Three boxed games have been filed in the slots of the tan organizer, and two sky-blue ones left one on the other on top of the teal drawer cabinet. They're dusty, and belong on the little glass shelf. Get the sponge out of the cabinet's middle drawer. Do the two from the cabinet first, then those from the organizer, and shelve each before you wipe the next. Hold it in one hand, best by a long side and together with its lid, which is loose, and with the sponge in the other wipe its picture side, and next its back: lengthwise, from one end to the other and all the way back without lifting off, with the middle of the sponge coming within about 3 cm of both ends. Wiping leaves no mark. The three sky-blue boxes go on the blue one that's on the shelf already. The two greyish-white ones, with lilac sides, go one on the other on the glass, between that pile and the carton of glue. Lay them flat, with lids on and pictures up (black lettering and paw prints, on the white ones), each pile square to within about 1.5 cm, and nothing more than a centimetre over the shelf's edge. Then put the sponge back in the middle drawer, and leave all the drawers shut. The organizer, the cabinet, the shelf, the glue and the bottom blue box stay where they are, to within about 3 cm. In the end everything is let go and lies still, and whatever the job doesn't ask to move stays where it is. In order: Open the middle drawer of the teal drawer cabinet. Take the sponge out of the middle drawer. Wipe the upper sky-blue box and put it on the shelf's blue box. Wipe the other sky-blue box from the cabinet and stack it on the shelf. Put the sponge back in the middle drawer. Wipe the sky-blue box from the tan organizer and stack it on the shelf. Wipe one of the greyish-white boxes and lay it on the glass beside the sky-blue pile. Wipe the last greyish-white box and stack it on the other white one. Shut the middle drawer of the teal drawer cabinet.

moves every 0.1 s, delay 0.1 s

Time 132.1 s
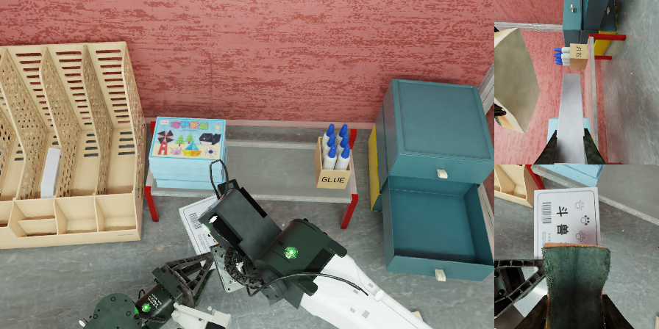C554 R501669331479586547592500539048 L490685335571499571506600495023

R519454494508490498500 L499501492447501447490
R520483497504485495500 L499503493443501444490
R518498499502481495500 L499507493441502442490
R516502499501478497500 L498509495439502442490
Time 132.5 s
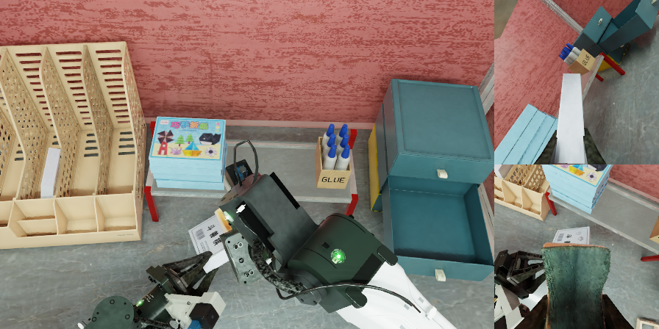C554 R505655330474581552588497548048 L490683334570498571550573453023

R513500498502476498500 L499509495439502441490
R511497496501475499500 L499508495439502441490
R511497494501474499500 L499508495439502441490
R511496493501473500500 L499508495439503441490
